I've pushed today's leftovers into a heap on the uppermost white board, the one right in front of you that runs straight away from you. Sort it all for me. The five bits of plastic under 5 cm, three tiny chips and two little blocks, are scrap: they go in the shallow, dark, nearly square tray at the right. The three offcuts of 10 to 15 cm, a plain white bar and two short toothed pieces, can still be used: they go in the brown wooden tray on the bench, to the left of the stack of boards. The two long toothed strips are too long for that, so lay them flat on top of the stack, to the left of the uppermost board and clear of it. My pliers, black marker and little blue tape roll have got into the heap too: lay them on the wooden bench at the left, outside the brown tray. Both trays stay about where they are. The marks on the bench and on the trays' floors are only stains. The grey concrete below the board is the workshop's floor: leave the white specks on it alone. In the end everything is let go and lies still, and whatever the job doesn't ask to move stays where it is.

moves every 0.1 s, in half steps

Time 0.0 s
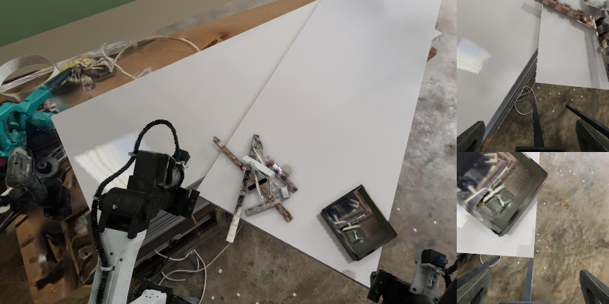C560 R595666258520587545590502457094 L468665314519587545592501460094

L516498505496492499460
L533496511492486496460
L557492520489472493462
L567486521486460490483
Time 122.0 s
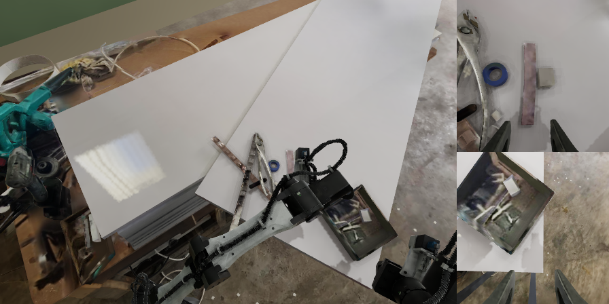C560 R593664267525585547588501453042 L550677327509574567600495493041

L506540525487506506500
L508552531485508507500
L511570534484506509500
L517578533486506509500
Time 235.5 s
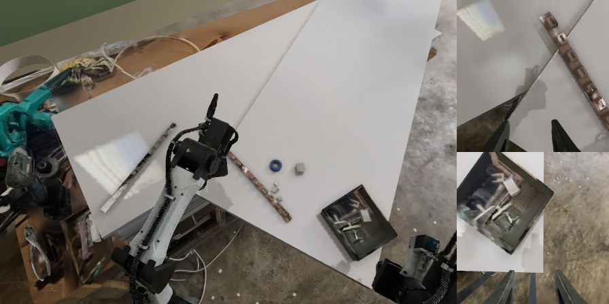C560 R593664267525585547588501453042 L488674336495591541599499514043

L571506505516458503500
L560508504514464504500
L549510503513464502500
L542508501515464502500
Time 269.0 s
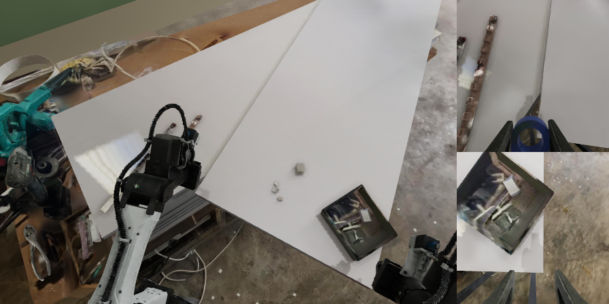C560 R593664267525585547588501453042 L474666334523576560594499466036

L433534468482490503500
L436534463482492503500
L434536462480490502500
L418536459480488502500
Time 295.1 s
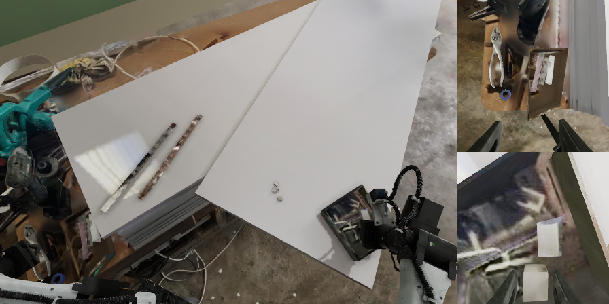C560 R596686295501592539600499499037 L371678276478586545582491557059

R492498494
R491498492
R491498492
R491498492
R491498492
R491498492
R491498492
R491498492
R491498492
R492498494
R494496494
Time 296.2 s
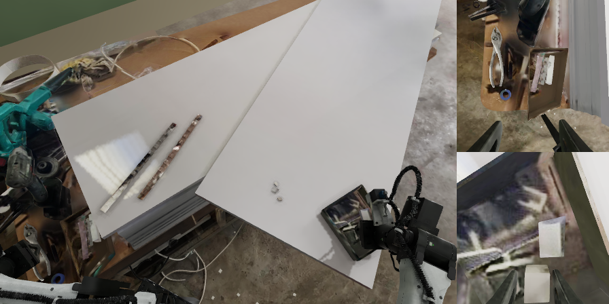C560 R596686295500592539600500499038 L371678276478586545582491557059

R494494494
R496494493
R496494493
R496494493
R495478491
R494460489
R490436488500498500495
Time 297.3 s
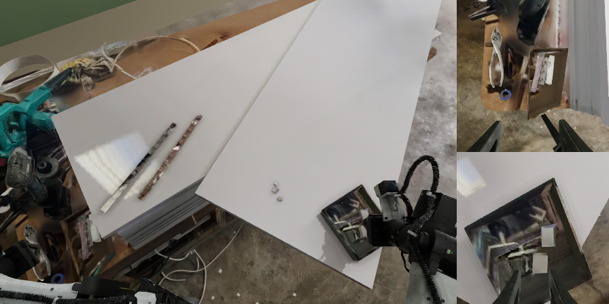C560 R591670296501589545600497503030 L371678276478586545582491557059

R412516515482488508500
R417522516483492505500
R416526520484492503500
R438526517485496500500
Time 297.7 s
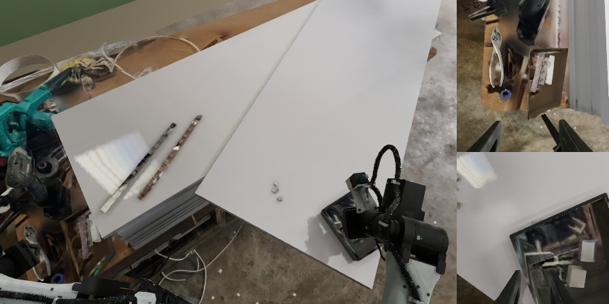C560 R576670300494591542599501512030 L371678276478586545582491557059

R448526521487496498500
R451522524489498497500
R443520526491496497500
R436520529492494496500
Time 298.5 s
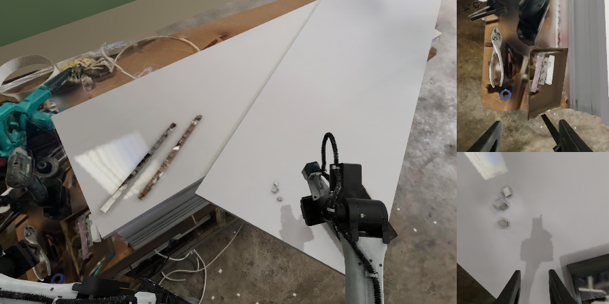C560 R553675309488592538597502525030 L371678276478586545582491557059

R450528520489498493500
R453530511487500493500
R454530508487500492500
R466528504487500493500
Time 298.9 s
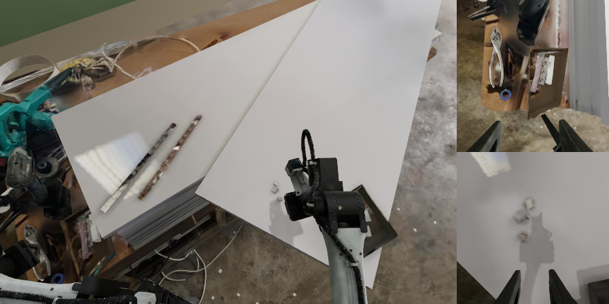C560 R544677312487592536596502529030 L371678276478586545582491557059

R475526506489502493500
R483524507491504492500
R483524507491504492500
R485522507492504494500
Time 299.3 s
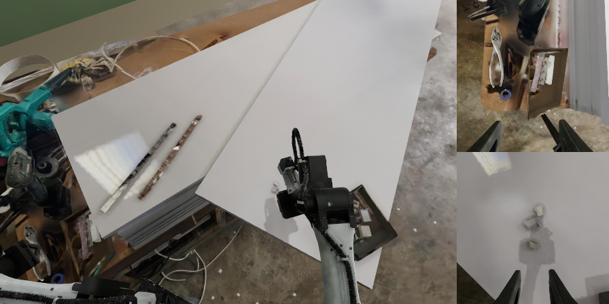C560 R540678313487593535596502529030 L371678276478586545582491557059

R494508508498504494500
R506492513505504496500
R507490510505504496500
R507492510505504496500
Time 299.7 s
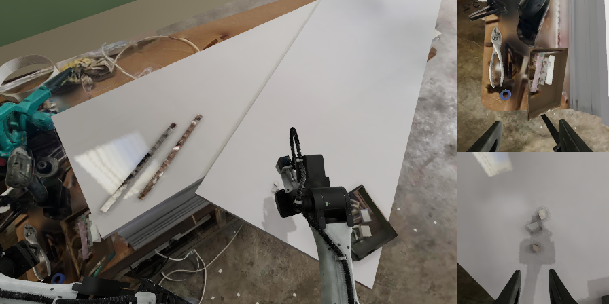C560 R540678314487592536596503529030 L371678276478586545582491557059

R504496507503502495500
R502498508
R502498508
R502498508
R504500507
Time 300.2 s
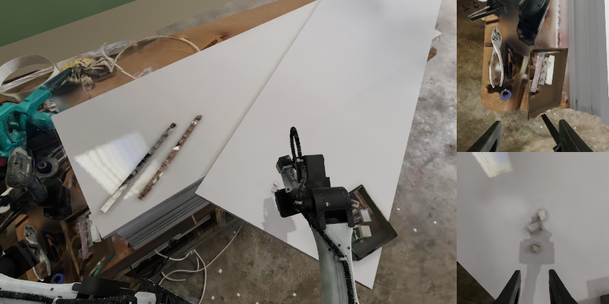C560 R540677314486592537596502529030 L371678276478586545582491557059

R504500507
R504504507
R504506505
R504508505
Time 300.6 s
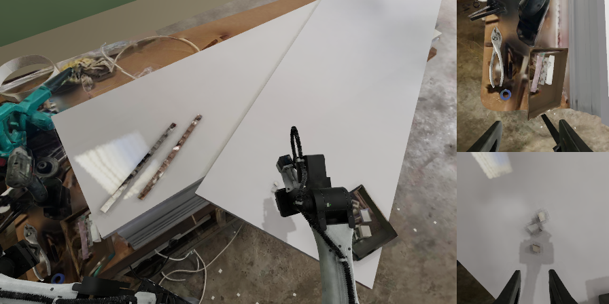C560 R540676314487592538596502529030 L371678276478586545582491557059

R504508505
R504508505
R500526508496502493500
R500544513491502492500
R499560517487504492500
R500564521487504492500
R498566521487504492500
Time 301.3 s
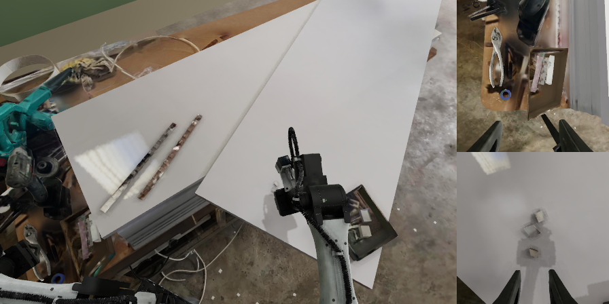C560 R540681315488593534596502529030 L371678276478586545582491557059

R495562518487502492500
R496548514489502493500
R497542511494502494500
R497536509498504492500
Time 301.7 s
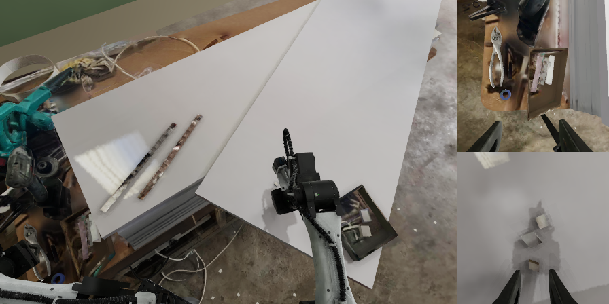C560 R540687317490595530596502529030 L371678276478586545582491557059

R499530509498504494500
R498516507502502493500
R497522505
R500516506499502498500
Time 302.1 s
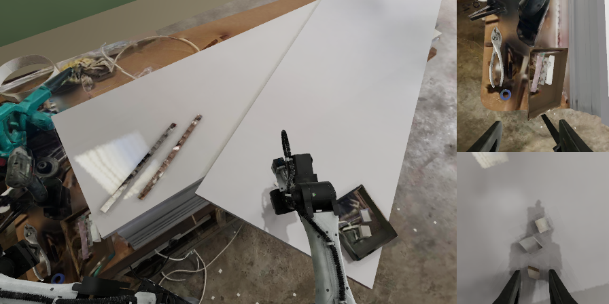C560 R539688317491595531596500528030 L371678276478586545582491557059

R502512508501500502500
R502512508
R500512506
R497512503
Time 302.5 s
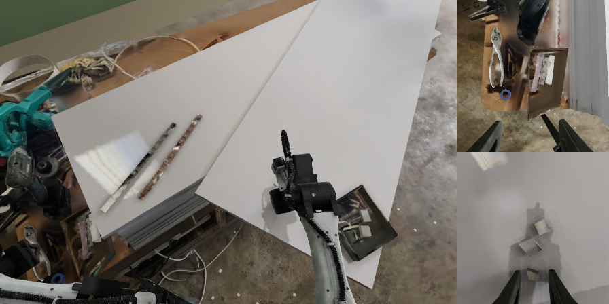C560 R539688318491594532596500528030 L371678276478586545582491557059

R499512503
R498512501
R498512501
R498512501
R498512501
R498512501
R498512501
R498512501
R498512501
R498512501
R498510501
R498506501
R498506501496500499495
R498506501496500499495
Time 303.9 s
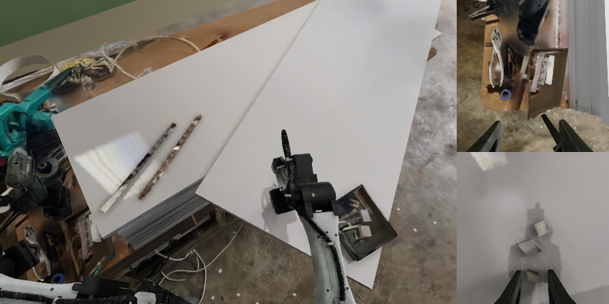C560 R539688318490594533596500528026 L371678276478586545582491557059

R498506501496500499492
R499506496496500499492
R499506496496500499492
R498506494496500499492
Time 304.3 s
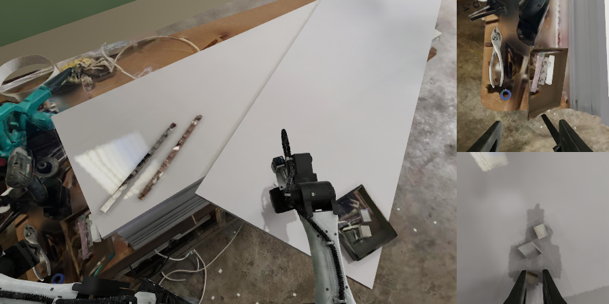C560 R539688319490594533596500528015 L371678276478586545582491557059

R498506494496500499493
R500506494496500499494
R500506494496500499495
R500506494496500499495
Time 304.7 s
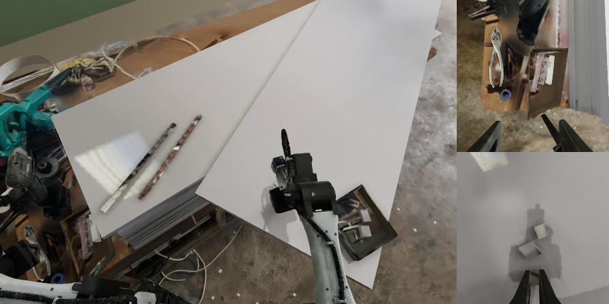C560 R539688319490594533596500528009 L371678276478586545582491557059

R500506494496500499495
R500506494496500499495
R500482487500500500506
R500460481505500503500
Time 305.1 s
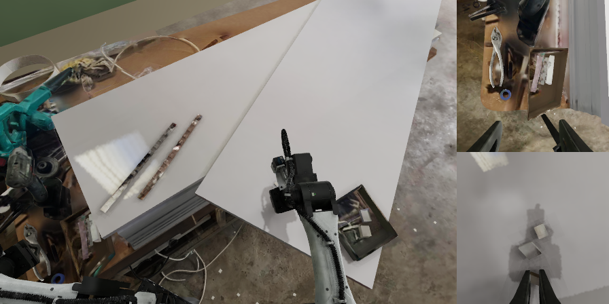C560 R539688318490594532596500528009 L371678276478586545582491557059

R505428484518502505500
R508400487530504507500
R507400483525502507500
R509412482516502505500
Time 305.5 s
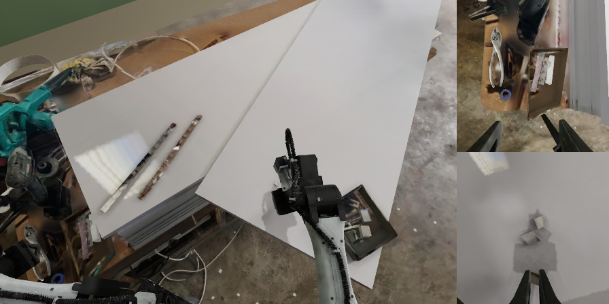C560 R540682317489592537596500528010 L371678276478586545582491557059

R505416484516502505500
R506424479514502504500
R503464484507500502500
R501480491504500499500
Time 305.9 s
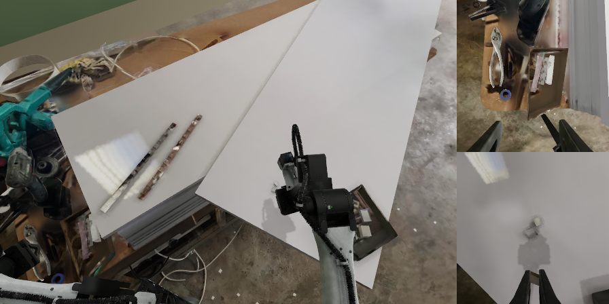C560 R540674316488590542596499528010 L371678276478586545582491557059

R500488500
R500490500
R500488500
R500490500
R501488502
R501490502
R503488501
R503488501
R501488502
R501488502
R501488502
R503488501
R503488501
R501488502
R500488500
R529486497
R556484493506502498500
R580482487506506498500
R593472483510506497500
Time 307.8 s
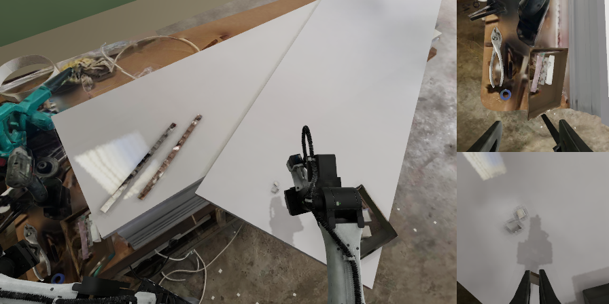C560 R549678315491592538597500524010 L371678276478586545582490557059

R591452482518504498500
R559442488523498499500
R558438490524498497500
R561442493524498497500
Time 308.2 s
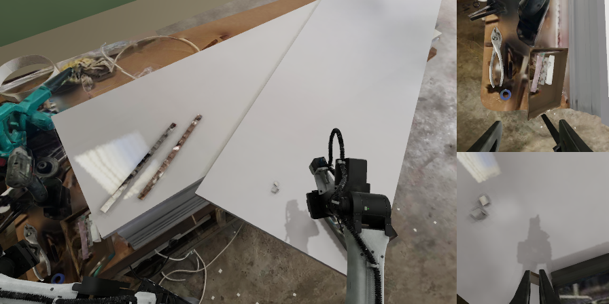C560 R561676312493592539598500519010 L371678276478586545582490557059

R575446491523500495500
R567446492522500495500
R568448489519500494500
R566452490517500495500
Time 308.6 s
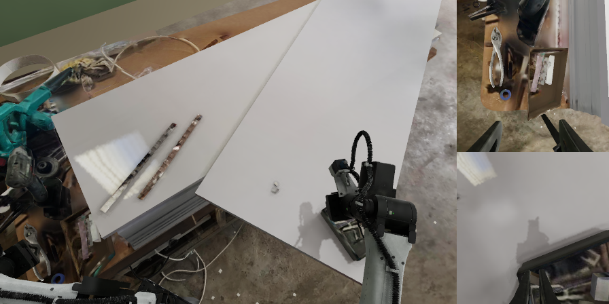C560 R574674311495591542599498515010 L371678276478586545582490557059

R576452487517500495500
R563462487513500496500
R557496488505500496500
R548522493501498496500
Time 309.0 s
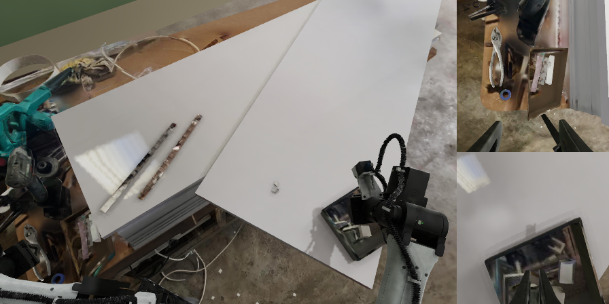C560 R585672308499589545599496511010 L371678276478586545582490557059

R537526497
R521530502497498497500
R511516507499498496500
R502520508495496497500
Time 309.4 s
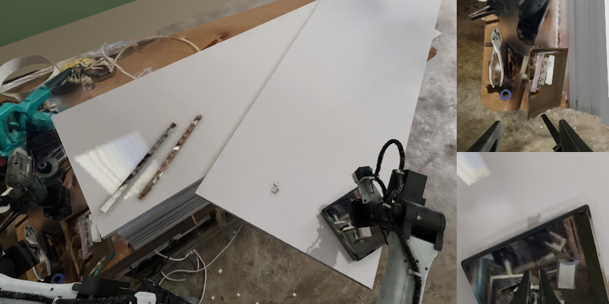C560 R588679307498592539599498510010 L371678276478586545582490557059

R504530507489498499500
R506536505487498500500
R506528505491498497500
R504514501496498495500
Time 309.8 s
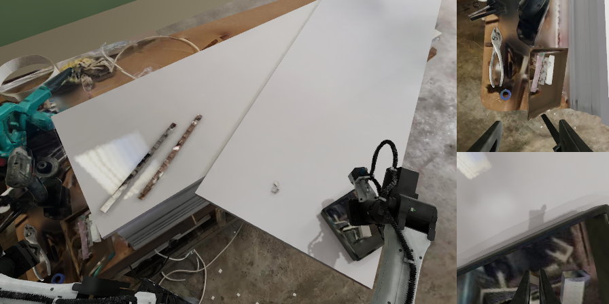C560 R589685308496594534599501510010 L371678276478586545582490557059

R505506503500498494500
R506512505500498494500
R506510506500496494500
R503502503503498495500
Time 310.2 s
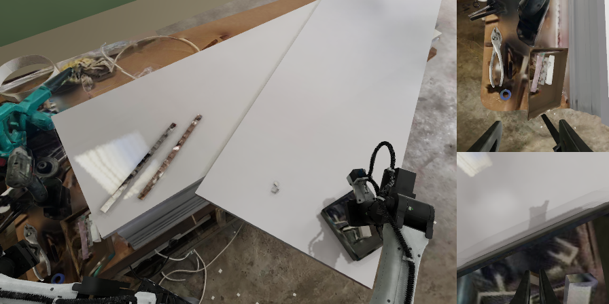C560 R588687308495595531599502510010 L371678276478586545582490557059

R500496500501498497500
R502496499501498497517
R503496501503498497517
R503496501501498497511
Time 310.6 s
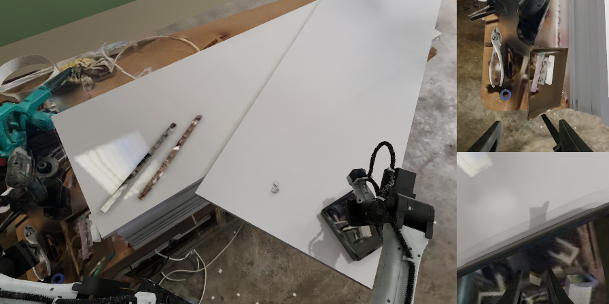C560 R588687308494595532599502510025 L371678276478586545582490557059

R503496501
R502496499
R503496501
R503496501
R503496501
R502496499
R502496499
R503496501
R503496501
R503496501
R502496499
R503496501
R503496501
R503496501
R502496499
R502496499
R502476499507498496500
R503456497513498494500
R481420500519510494506
R458384501527520494506
R434394504526532496500
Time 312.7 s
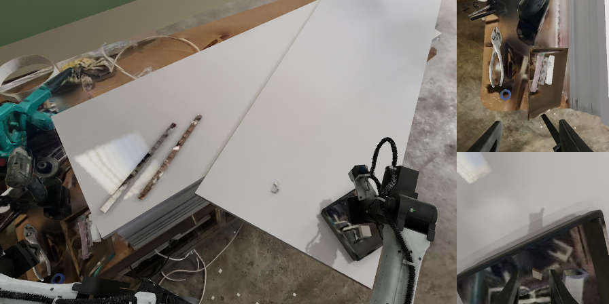C560 R586681310497593537600500508031 L371678276478586545582490557059

R413420502520538498500
R411444503515542502500
R421462510515550500500
R433470519514556498500
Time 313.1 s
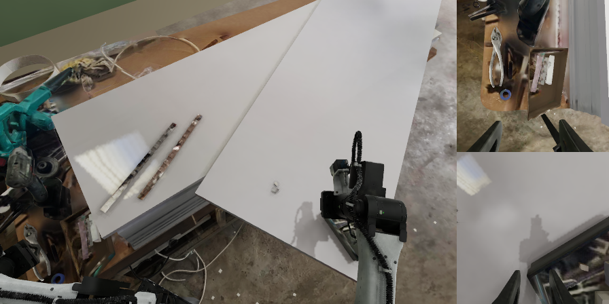C560 R568676311501592539600501494031 L371678276478586545582490557059

R443472518513554496500
R454466521519550494500
R465466523523548495500
R469472527523546493500
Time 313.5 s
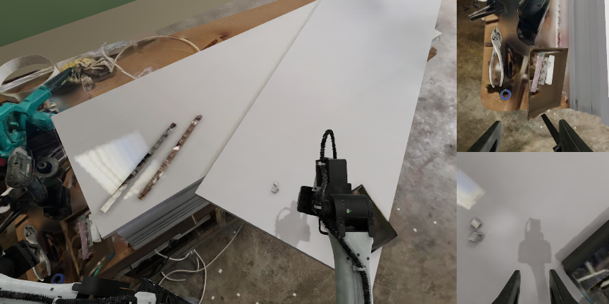C560 R557674312510591541597500477031 L371678276478586545582490557059

R466474532525544494500
R453482536527544494500
R444490541529546493500
R444496541529546493500
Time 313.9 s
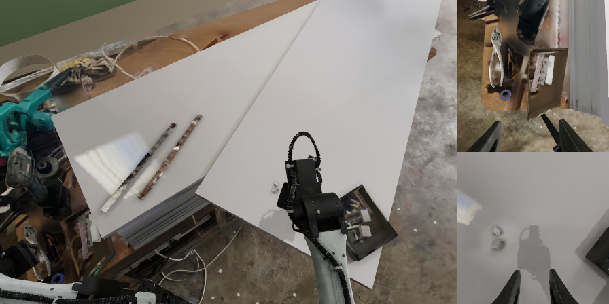C560 R546675315519588544593499463031 L371678276478586545582490557059

R451496536529544493500
R463490530528540495500
R477480526528536495500
R482474522526532496500
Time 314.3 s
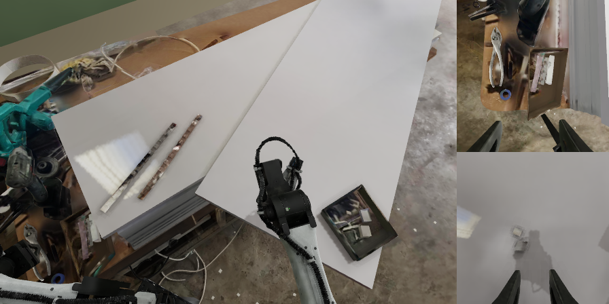C560 R538677318526585546587500451031 L371678276478586545582490557059

R493476517522526497500
R495484512516520497500
R499490509511516494500
R497492509511512494500
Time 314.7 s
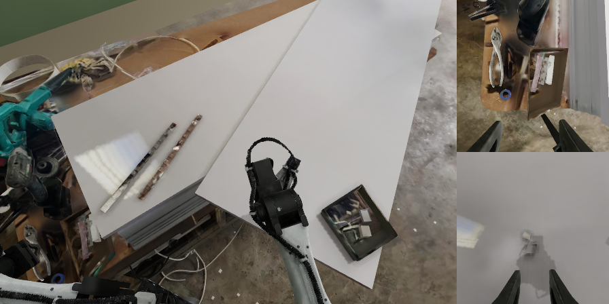C560 R535676320528582549584504446031 L371678276478586545582490557059

R494494506508510493500
R497492503506510494500
R504498505505508496500
R508504506503508497500
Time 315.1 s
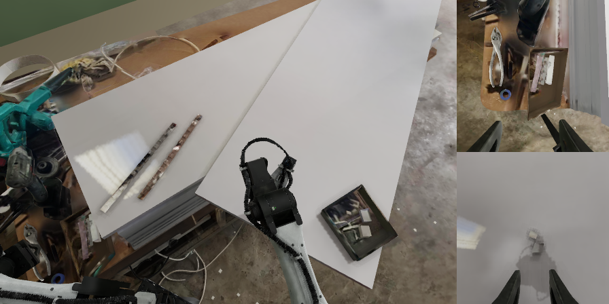C560 R533676320529582550584504445031 L371678276478586545582490557059

R511502503501508497500
R511502503503508497500
R509500501503506497500
R509498501503506497500
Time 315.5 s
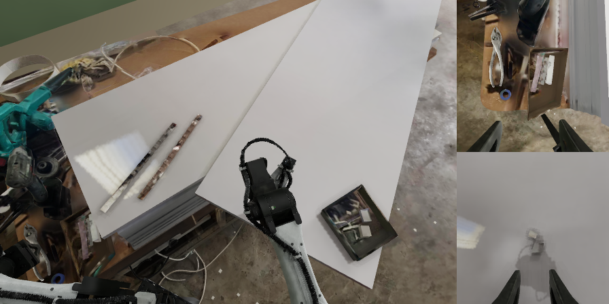C560 R533677320529582549584503445031 L371678276478586545582490557059

R509496501503506497500
R507496502503506497500
R507494502503506497500
R507494502503506497500
R509494501506506498500
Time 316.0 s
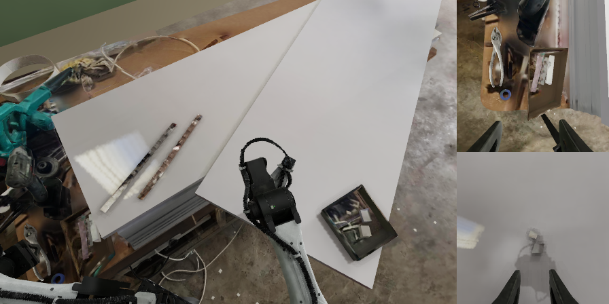C560 R533678320529582549584503445031 L371678276478586545582490557059

R508494500506506498500
R508492500506506498500
R507478502510506499500
R508474504511506501500
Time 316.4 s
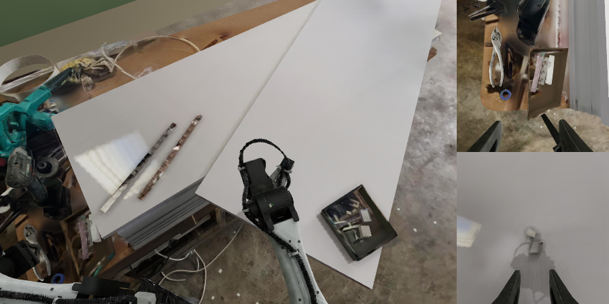C560 R533680320530583547584501445031 L371678276478586545582490557059

R509474503511506501500
R514484512510508499500
R519494519510510499500
R522508529508510498500
R528522542506510498500
R531532547506510498500
R530530547508508500500
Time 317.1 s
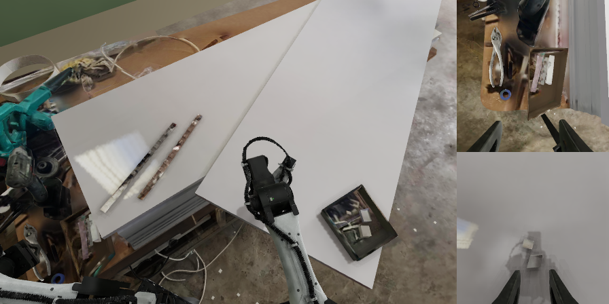C560 R536685324532584544582499442031 L371678276478586545582490557059

R520512536511506501500
R511498522513502500500
R506486513513500500500
R504488507508500500500
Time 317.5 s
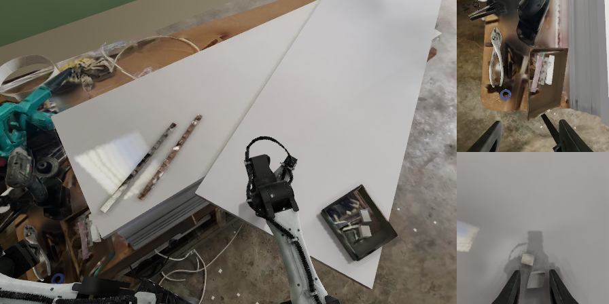C560 R537688326532583545581500441031 L371678276478586545582490557059

R503486503506500500500
R503490501
R502496499502500499500
R499502498499498498500
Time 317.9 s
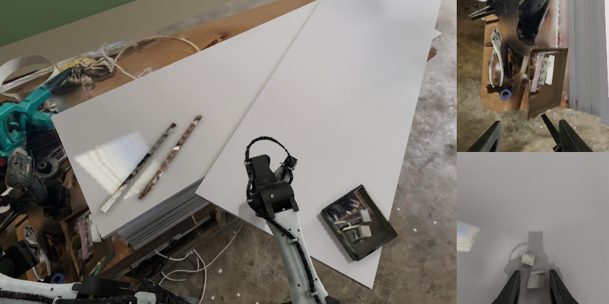C560 R537688326532583545581500441031 L371678276478586545582490557059

R499508496
R499510496497498499500
R499510496
R501510497
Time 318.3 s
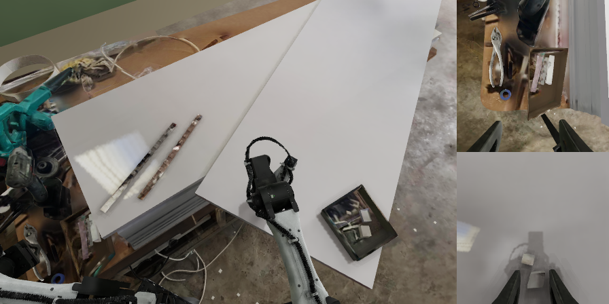C560 R537688326532583545581500441031 L371678276478586545582490557059

R501510497
R501510497
R499510496
R499510496
R501510497
R501510497
R501510497
R501510497
R501510497
R501510497
R499510496
R499508496
